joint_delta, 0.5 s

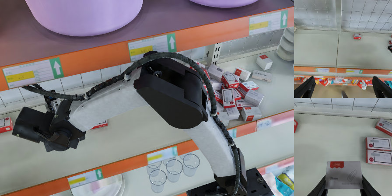R joints 64 120 83 -30 37 52, 297 64 71, 69 2 -73, 6 -100 3, 50. L joints -52 8 52 -89 -42 -37, 109 354 239, 85 0 -53, 2 -100 4, 93. Camera -244 3 737, 64 -22 -73, -33 -94 0

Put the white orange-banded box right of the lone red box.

R536788888414591546489
